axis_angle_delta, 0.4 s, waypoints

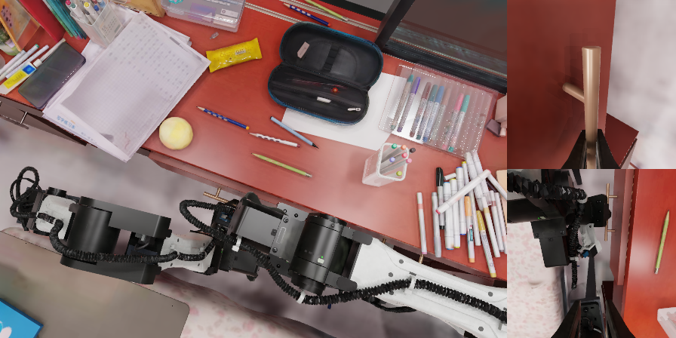R 38 -109 328, 3 18 -98, 99 -16 1, 24. L 97 -14 68, 66 -9 -74, -73 12 -67, 9. Camera 28 -74 1027, 17 3 -99, 20 -98 0

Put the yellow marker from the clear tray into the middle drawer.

right rotation: -0.17 0.67 -0.73 0.4; gripper: 2.4
left position: 2.1 -0.5 0.1; rotation: -0.31 -0.93 -0.20 2.8; gripper: 0.0
